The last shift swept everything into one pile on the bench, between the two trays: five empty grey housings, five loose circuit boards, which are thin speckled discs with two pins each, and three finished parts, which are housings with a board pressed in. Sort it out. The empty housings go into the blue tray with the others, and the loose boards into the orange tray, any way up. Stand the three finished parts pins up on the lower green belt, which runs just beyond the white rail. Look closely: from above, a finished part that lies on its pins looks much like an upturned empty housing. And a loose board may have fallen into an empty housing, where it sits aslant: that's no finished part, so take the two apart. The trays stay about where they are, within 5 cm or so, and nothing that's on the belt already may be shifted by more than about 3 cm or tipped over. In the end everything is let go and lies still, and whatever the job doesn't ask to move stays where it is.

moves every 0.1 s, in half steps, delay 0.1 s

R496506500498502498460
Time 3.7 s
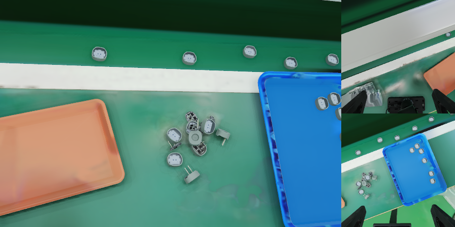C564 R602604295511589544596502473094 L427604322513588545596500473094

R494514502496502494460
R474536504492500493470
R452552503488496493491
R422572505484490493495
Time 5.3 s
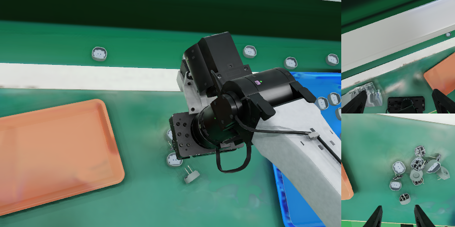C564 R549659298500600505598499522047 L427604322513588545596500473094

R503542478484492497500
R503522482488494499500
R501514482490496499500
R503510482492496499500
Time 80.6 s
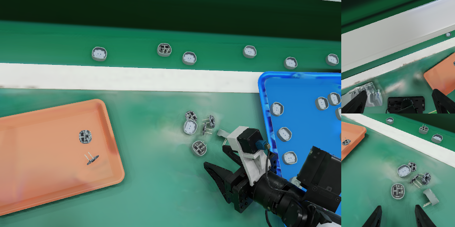C564 R565669296446561558575504566049 L427604322513588545596500473094

R491484509514496503500
R493484508514496501500
R492484506514496501500
R492486504512496501500
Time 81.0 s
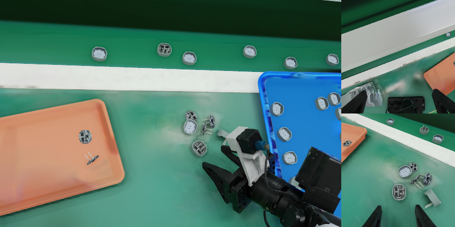C564 R565668297446560559575503566049 L427604322513588545596500473094

R492486504510496501500
R494490504508498501500
R498494504
hold
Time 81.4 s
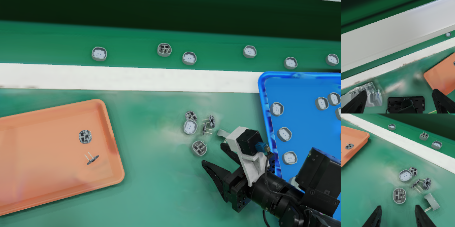C564 R564667297445557561574501567049 L427604322513588545596500473094

hold
hold
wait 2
R496512506498500500493
R493520514498500500493
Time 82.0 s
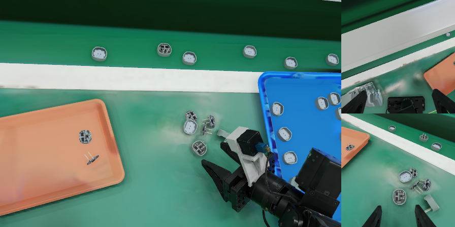C564 R564666298445556562574500567048 L427604322513588545596500473094

R491528519498500500495
R493530518
R497524518
R501520518504504494500
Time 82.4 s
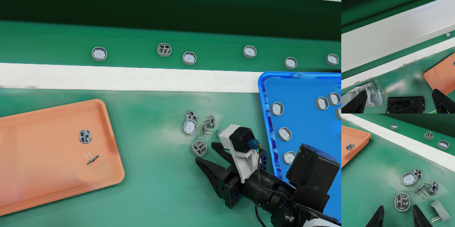C564 R561670299442556559573503569043 L427604322513588545596500473094

R503518518504506494500
R505518516502506494500
R503520516500506494500
R503520516500506494500
